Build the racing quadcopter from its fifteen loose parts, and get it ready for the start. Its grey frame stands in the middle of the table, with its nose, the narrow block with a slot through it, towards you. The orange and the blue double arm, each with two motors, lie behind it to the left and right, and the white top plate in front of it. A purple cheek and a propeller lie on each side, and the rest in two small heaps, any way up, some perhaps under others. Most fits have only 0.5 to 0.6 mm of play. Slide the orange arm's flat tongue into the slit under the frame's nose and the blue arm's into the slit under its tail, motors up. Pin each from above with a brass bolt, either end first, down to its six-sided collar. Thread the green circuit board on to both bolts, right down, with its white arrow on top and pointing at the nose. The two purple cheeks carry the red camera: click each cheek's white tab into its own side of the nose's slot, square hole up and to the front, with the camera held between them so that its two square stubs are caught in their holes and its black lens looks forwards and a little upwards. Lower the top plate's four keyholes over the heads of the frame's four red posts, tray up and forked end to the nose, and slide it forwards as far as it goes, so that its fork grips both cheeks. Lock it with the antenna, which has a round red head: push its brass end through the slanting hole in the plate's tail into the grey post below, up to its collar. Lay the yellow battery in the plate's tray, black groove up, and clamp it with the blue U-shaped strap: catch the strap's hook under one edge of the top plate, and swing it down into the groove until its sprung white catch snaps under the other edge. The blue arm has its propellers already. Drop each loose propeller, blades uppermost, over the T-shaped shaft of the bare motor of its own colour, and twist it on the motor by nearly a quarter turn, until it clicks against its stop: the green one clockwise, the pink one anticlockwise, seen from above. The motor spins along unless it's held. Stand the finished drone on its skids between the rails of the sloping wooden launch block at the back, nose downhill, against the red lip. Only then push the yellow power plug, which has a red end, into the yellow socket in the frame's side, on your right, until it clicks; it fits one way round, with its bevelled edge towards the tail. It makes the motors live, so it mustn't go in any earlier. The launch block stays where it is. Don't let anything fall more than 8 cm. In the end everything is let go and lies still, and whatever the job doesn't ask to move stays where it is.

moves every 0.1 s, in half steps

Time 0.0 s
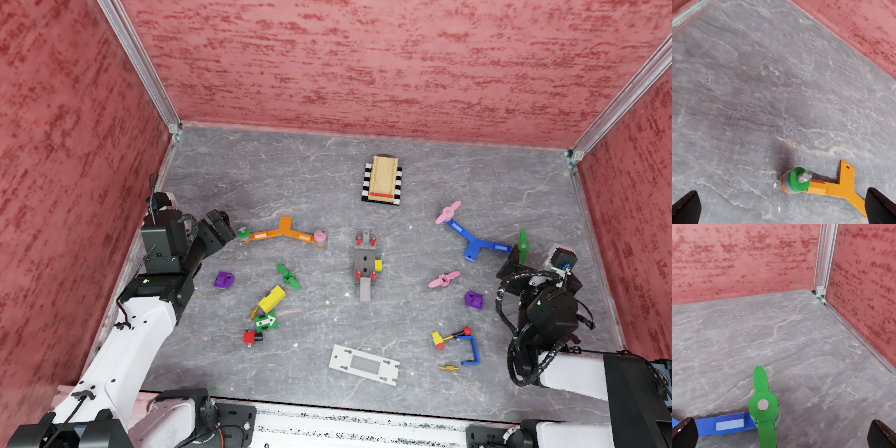C562 R610682328538521590592498462095 L434674341497562579586461534096

R493514493488500504494 L532496500506518502493
R486530485473500508494 L564492498514534505493
R482538477462502513492 L618490487526574511481
R478540475458502515495 L657476480541606514485
R482546470453504516493 L661468471552626516480
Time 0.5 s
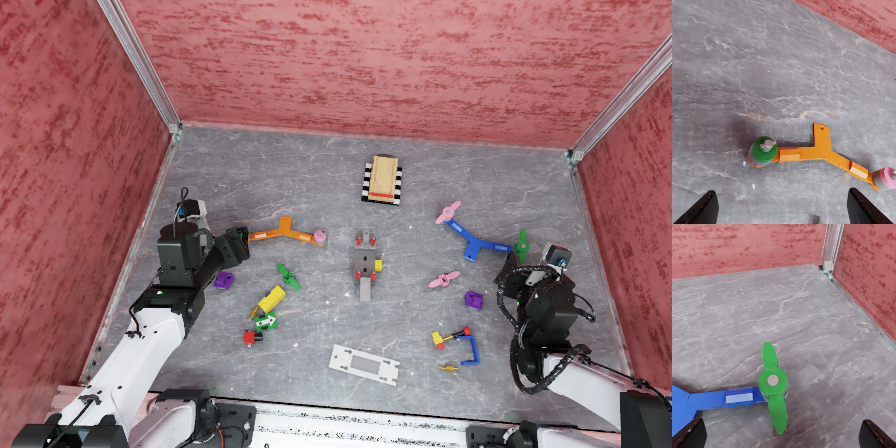C562 R607685327535535587593496464085 L449679337521559578593463503073

R486552464450504516495 L655468466556634517487
R486542464453504516492 L640480456555634516482
R482530466455504515495 L630498446550634515488
R478522468456502518493 L623512442544630514481
R476518468456502518495 L618514443541628511487
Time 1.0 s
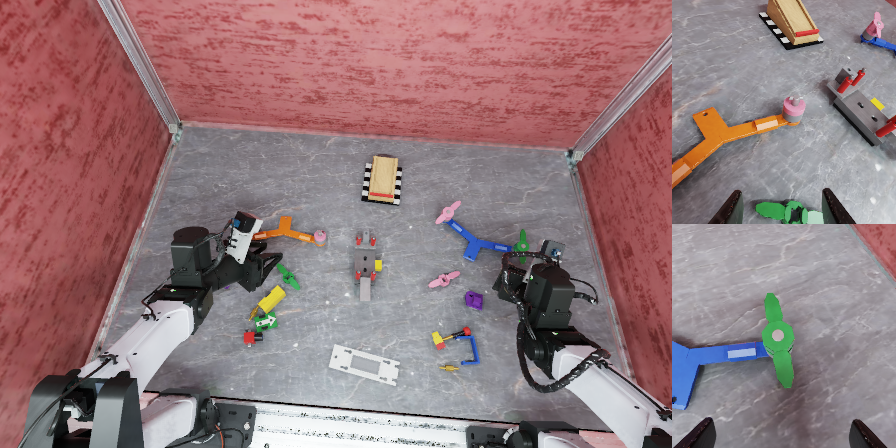C562 R605689323532559574593495463074 L471684330568550553570476433043

R475516466452502520492 L617496457541620507482
R473516462449500521495 L614486465541612504488
R472514459448500522492 L621482477537598499492
R473520455442500523494 L627482486531586497500
R472524449436500526492 L625486482521568495500
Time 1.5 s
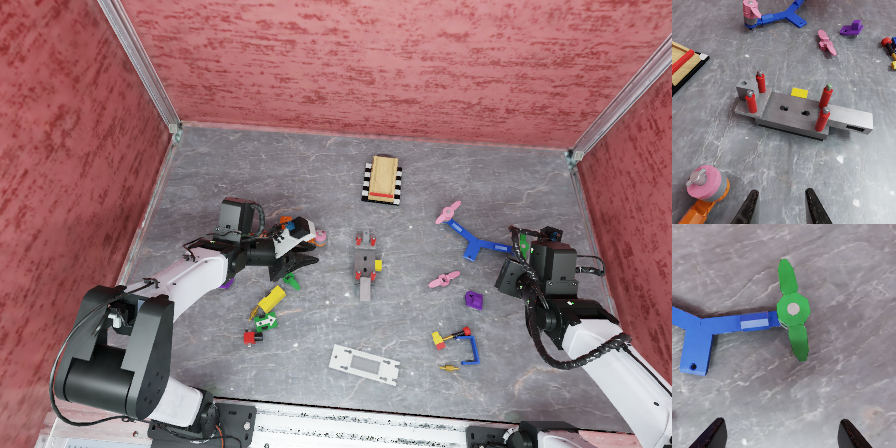C562 R600688321524579557594497465062 L495684329586549514518497402027

R472522446433500526494 L614488477515552493500
R468516444430502527491 L583492465505536493500
R471514441427502527493 L560494466500526493500
R471512436423504530490 L533492477497516493500
R470508431421504530493 L519490486497510493500
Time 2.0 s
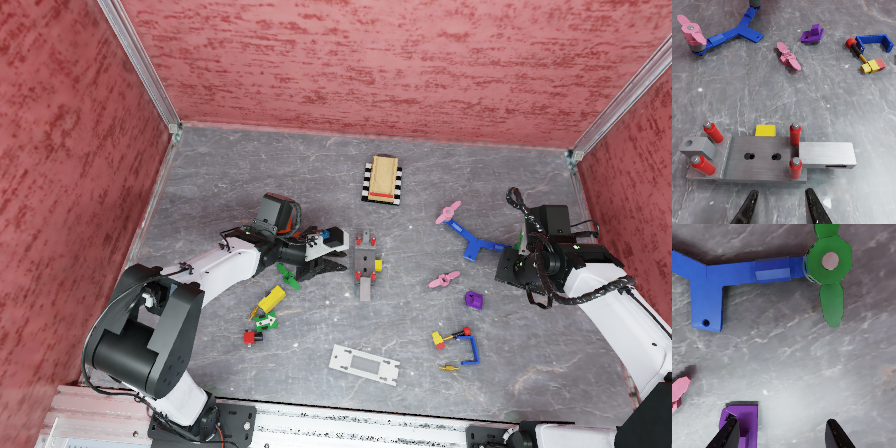C562 R595688319510596525594499467047 L508685325587549500500501400027

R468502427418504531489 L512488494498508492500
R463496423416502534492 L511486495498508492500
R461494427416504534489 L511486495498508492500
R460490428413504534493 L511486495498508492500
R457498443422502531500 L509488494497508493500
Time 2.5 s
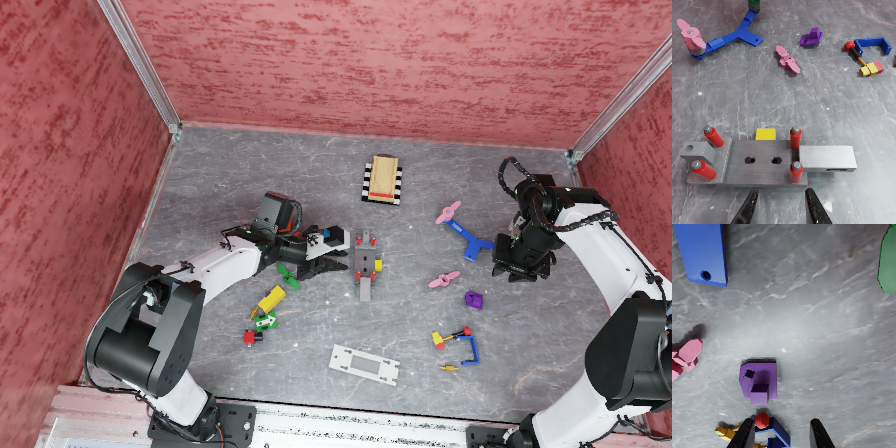C562 R590688318495599490594501466032 L509685325588548499499501400027

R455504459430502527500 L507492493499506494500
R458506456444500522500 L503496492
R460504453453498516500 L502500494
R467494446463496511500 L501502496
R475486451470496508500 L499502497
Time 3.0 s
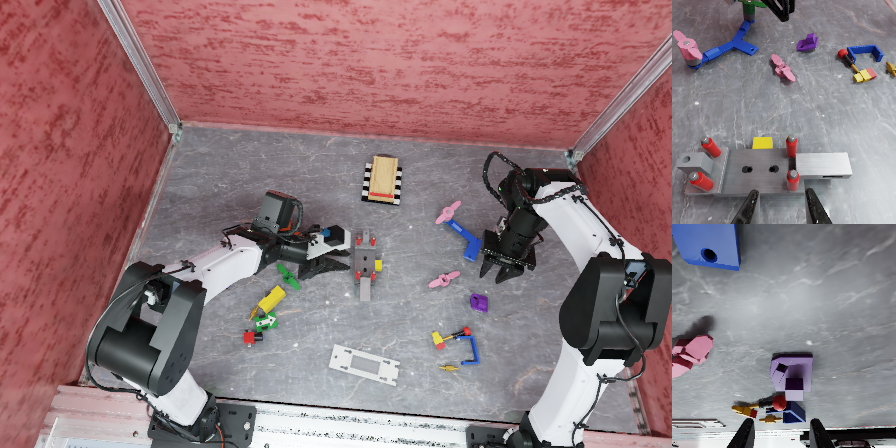C562 R585692318485593467594502465032 L510683324589545497496501400027

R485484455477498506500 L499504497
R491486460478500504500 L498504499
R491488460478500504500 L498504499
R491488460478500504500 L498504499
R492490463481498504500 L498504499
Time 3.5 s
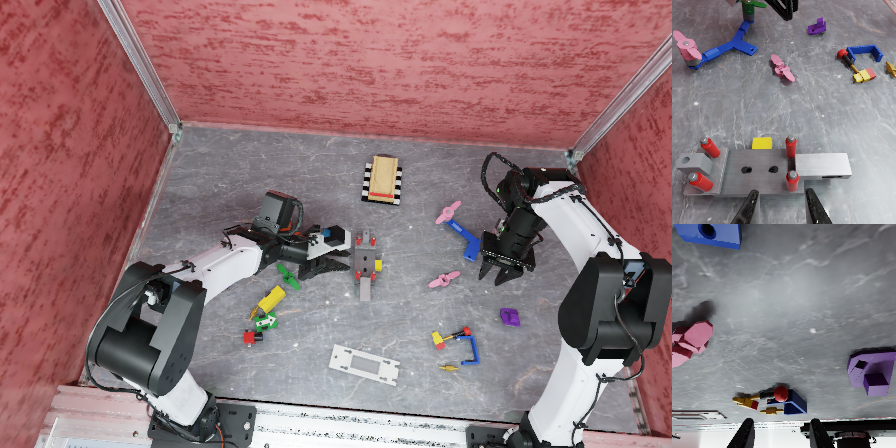C562 R584691317484592464594502465032 L510683324589545497496501400027

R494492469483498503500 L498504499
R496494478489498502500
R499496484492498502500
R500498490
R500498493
